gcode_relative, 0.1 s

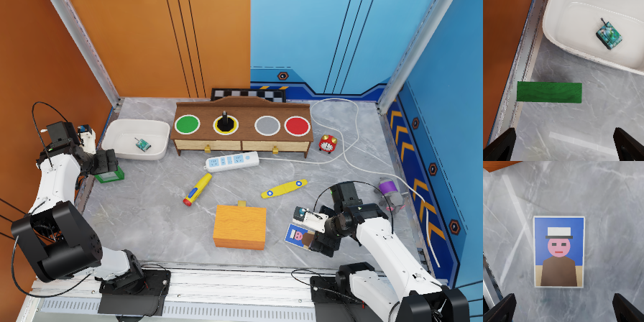R 149 -227 54, 12 32 -94, 94 -33 1, 90. L 318 453 147, 46 14 -88, 26 -97 -2, 94. Camera -134 -26 905, 54 4 -84, 4 -100 -2

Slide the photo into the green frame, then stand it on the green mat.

T1 G91 G1 X-0.4 Y0.0 Z0.2 A0.0 B0.0 C0.0 S90.0
T2 G91 G1 X-2.4 Y4.8 Z-1.1 A0.1 B0.2 C0.4 S94.2
